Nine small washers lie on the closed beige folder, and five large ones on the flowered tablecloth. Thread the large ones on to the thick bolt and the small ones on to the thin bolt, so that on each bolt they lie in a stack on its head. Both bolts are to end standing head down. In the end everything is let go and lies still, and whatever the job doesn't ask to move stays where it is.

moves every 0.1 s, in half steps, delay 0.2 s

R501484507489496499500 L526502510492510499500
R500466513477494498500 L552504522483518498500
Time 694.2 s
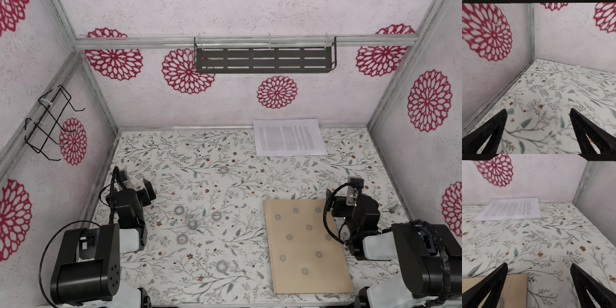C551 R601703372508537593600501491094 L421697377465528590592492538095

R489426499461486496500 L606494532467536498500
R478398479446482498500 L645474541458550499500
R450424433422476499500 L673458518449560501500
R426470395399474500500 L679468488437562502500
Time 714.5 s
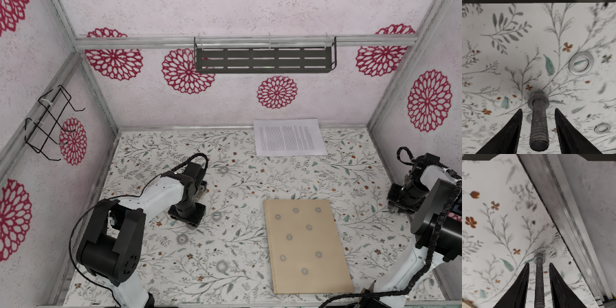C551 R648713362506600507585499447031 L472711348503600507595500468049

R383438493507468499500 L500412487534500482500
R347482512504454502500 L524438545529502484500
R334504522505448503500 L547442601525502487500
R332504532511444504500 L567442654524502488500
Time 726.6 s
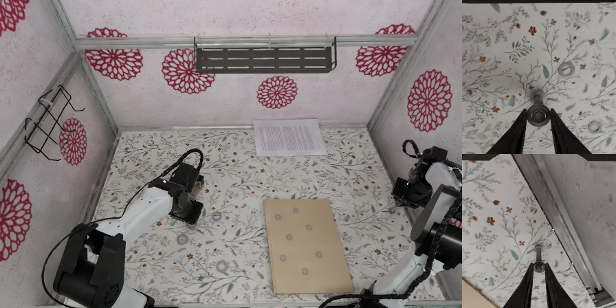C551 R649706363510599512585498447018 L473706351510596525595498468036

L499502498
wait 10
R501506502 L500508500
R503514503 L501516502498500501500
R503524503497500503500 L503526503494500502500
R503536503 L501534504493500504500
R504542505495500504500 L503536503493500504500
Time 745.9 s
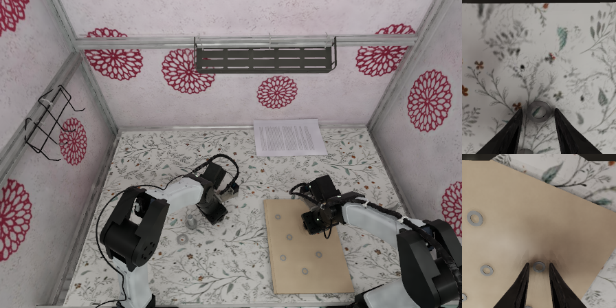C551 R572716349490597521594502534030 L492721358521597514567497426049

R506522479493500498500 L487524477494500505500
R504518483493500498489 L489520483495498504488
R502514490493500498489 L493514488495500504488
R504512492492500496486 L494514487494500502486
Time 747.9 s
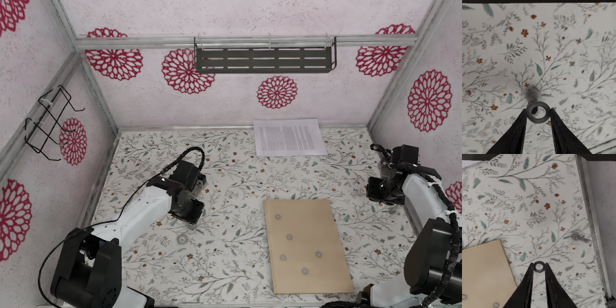C551 R629694363511595530594501465018 L474703349513597522593495465036

R596546497481528505500 L485492507504492505500
R555552491481518508500 L485492507504492505500
R533548493482512507500 L485492507504492505500
R522526495490508503500 L487492506503494503500
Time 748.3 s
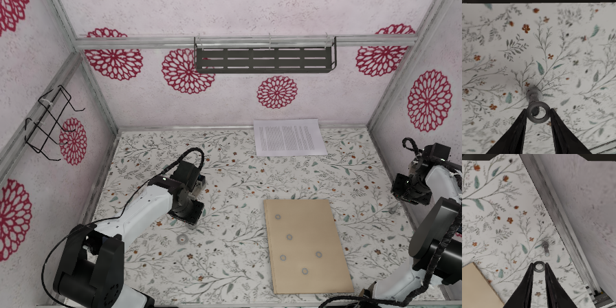C551 R646699364513597522587499450018 L474704349512597522594496466036

R519510498494508502500 L489492506
R517502499496508501500 L495492504
R516502500497506500500 L500492503
R514504499496506501500 L501492504
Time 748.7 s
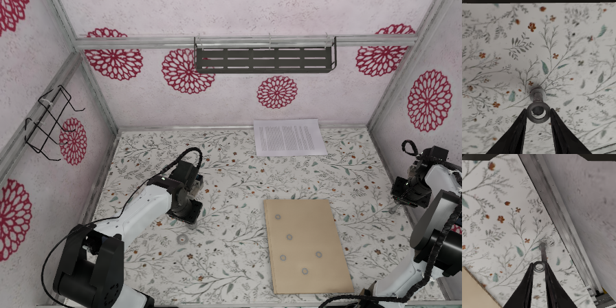C551 R647702363512598519586500450018 L472704349510597522595497469036

R514506499496506501500 L503492503
R513504497496506501500 L503492503
R507504496 L503492503
R503500497 L503492503
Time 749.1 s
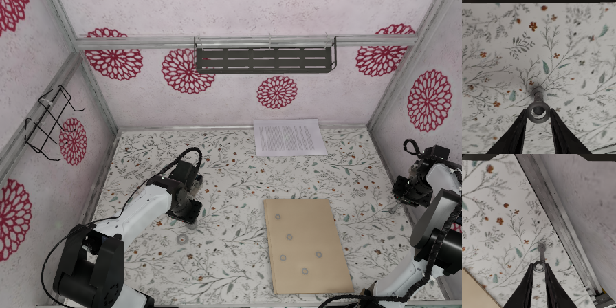C551 R648702364512598518585499448018 L472704349510597522595498469036

L503494503
L503496503
hold
hold
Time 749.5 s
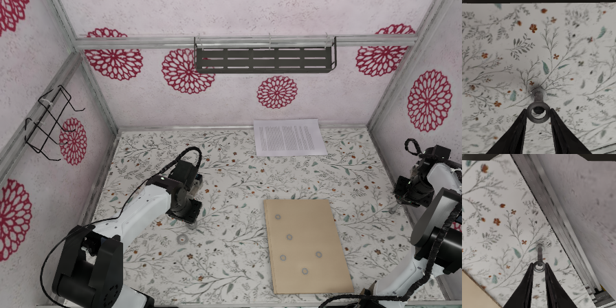C551 R649702363512598517585499447018 L472703349510597523595498469036

hold
R500502497
R498502494497500500500
R499502496
R500502497
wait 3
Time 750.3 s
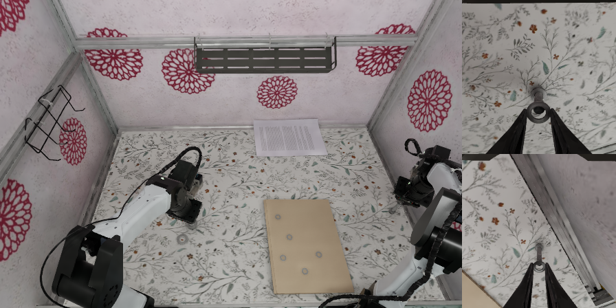C551 R649702363512598515585498447018 L472703349510597523595498469036

hold
R500502500 L500504500
R499506498498500501500 L499508498498500501500
R499512498 L499512498496500501500
R499516498497500503500 L499516498494500502500
R499516498495500504500 L499522496493500504500
R499516498 L499526496490500503500
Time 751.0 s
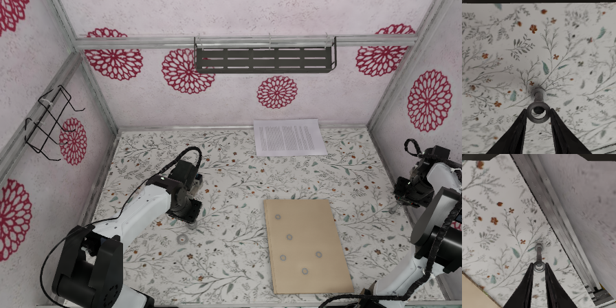C551 R649703363511598514585498447018 L472703349510597523595498469036

R499510498 L499524496490500503500
R499504498 L499520496493500504500
L499516496494500502500
L499516496494500502500
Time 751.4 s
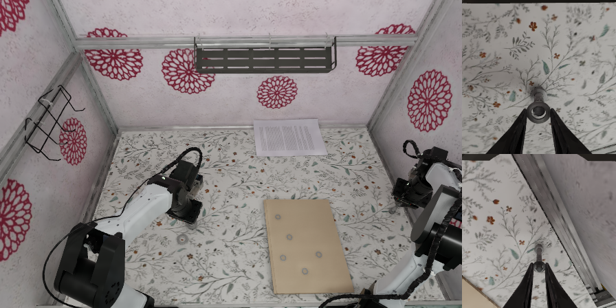C551 R649705363510599513585498447018 L472704349509597521595498469036

L499516496494500502500
L499514496
L499510496
L499504498
hold
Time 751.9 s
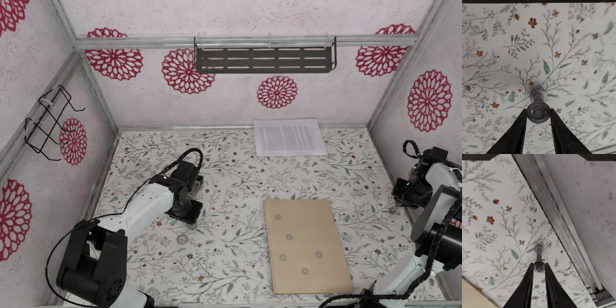C551 R649705362510599513585498447018 L472706349509598520595498469036

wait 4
R500508500 L500506500
R503516503498500501500 L501512502
R503526503497500503500 L501520502496500501500
R503534503494500502500 L503526503494500502500
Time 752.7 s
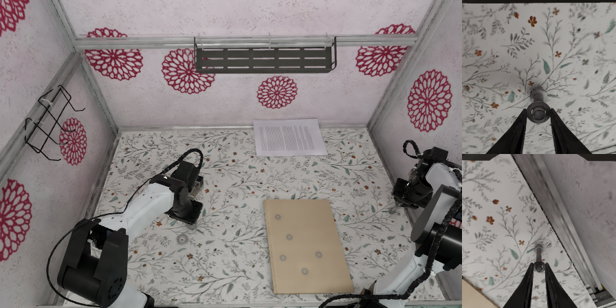C551 R649705362510599513585498447018 L472706349509598519595498469036

R501538504493500504500 L501528502494500502500
R500536503493500504500 L503526503494500502500
R500528503495500504514 L501518502496500501514
R500518503497500503513 L501514502497500500514
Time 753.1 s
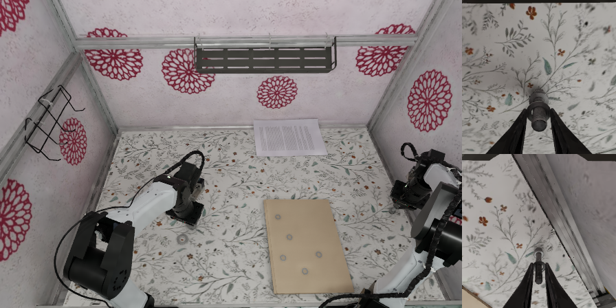C551 R649711362508599509585498447018 L472710349507599515595498469036

R492490494498500501508 L497488490500500500509
R486466483 L492464478
R462438464500496500500 L486432457506500498500
R440408449502492499500 L479402442509500495500
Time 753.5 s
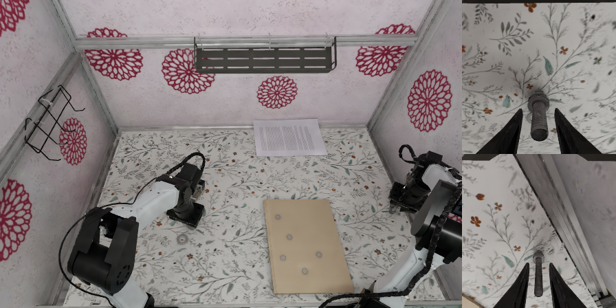C551 R649712362507599508585498447031 L472712349506599513595498469049

R393410448504478499500 L481406451515512493500
R355430456507464499500 L481430464515524493500
R327468453504450502500 L482474481507540496500
R322490450503446503500 L484504490502554499500
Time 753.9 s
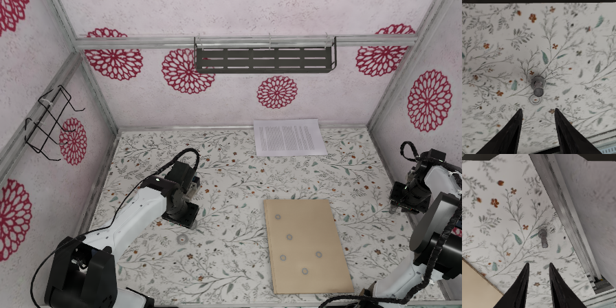C551 R637700356509599512588498453031 L469697343510597522594498465049

R331500445505442503500 L491556492499550498500
R335504444510438502500 L497598490497542497500
R341512439513434503500 L499620483496528498500
R345516441515430506500 L501610486502516496500
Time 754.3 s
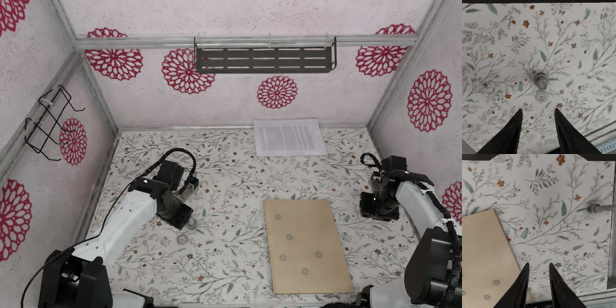C551 R608700346504599514599499483031 L466701342514597519585498447049

R352524440516428507500 L503572497509510492500
R355528440515426509500 L504548502512506493500
R389538446512440508500 L506524508509504492500
R419546455509452508500 L505514506506502495500
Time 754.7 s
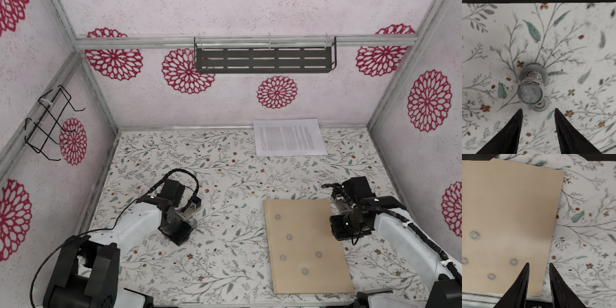C551 R584705334495598519597500523031 L465716338514598516581498442049

R460542473506474508500 L504508502503502495500
R480534488507486505500 L503510497
R485514504508492506500 L502510493
R486500509508494506500 L501510492
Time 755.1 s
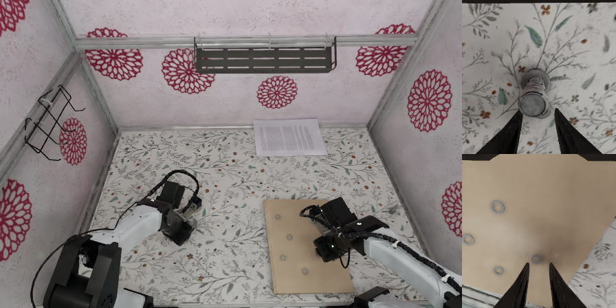C551 R576713326491598517592502540031 L465717340515597519581499441049

R486494509507494505500 L501508492
R487494506505494503500 L501504494
R488494505505494503500
R490494503505494503500
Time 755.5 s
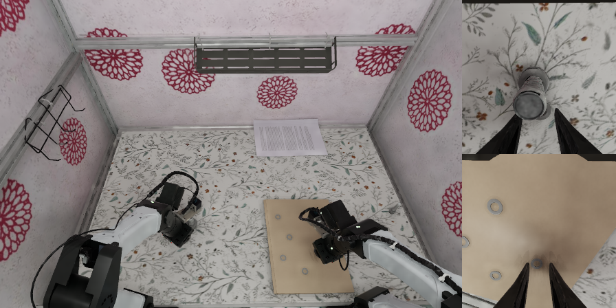C551 R576714327490598519591502540031 L465718339517597518581497441049

R491496502503496503500
R494498499
R496500498
hold
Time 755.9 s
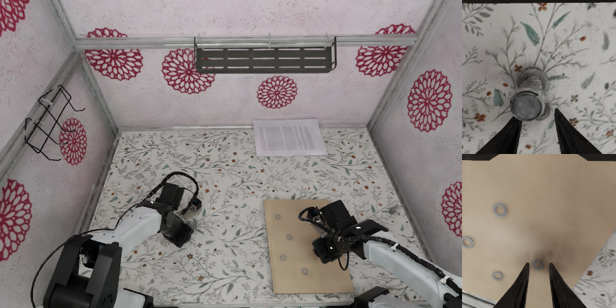C551 R575713327488597520591502542031 L465718339517597518581497441049

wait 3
R500504503503500500500 L500502503503498500500
R498508504 L501506507506498498500
R500512503 L499510506506498498500
R502514499 L498510504
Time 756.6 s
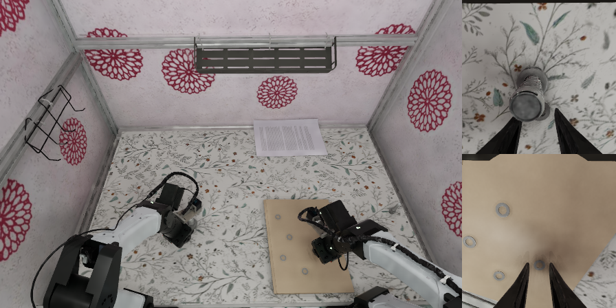C551 R574714328488597521590502543031 L465719338517597518581497441049

R505518491499500498500 L497510497502498499500
R509520485496500498500 L495512488497498500500
R507518484 L496512485496500501500
R507516486496500498500 L496514483
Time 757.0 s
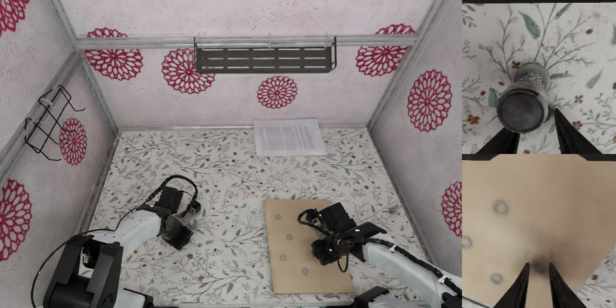C551 R575716326488597520590502543031 L465721338517597519581497441049

R509516485495500497500 L495516478494500502500
R509518482492500496500 L494518477491500502500
R507516486493500498488 L495514481491500502488
R505512491496500498488 L497510487493500504488
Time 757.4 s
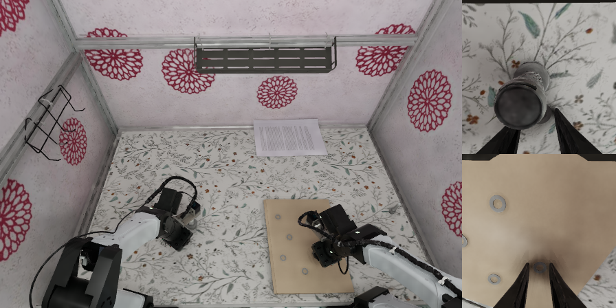C551 R575716326488597521590502543031 L465721338518596521581498441049

R507510489495502497486 L499510486491500502486
R508510491495502497492 L500508487491500502492
R504486502496502498494 L501484494490500503494
R500462513499502498494 L503458500487500503494
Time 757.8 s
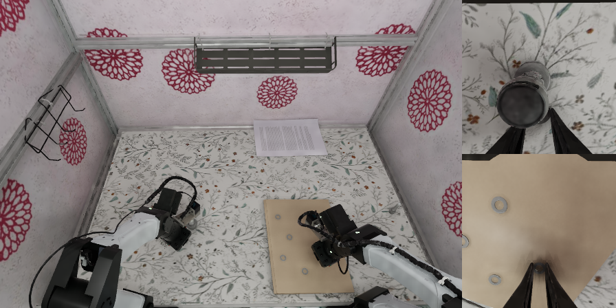C551 R575716326487597521590503544018 L464721338518596521581498442036

R520436538500518497494 L504408505490500503494
R541416562503532497504 L506368513496500501504
R589422580503552497500 L506368513503488500500
R621436584499566496500 L506382511507478499500
